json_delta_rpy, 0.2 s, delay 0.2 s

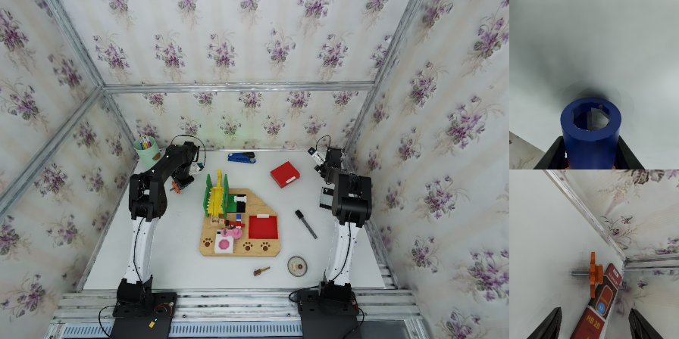R 599 -422 72, 79 -22 -58, 33 -63 70, 62. L 493 291 38, 7 36 -93, -68 -67 -31, 44. Camera -127 -60 887, 64 -1 -77, -1 -100 0

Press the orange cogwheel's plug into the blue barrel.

{"right": {"position": {"x": 3.9, "y": -1.8, "z": -4.9}, "rotation": {"roll": 0.4, "pitch": 0.4, "yaw": 0.0}, "grip": 0.69}, "left": {"grip": 0.00}}
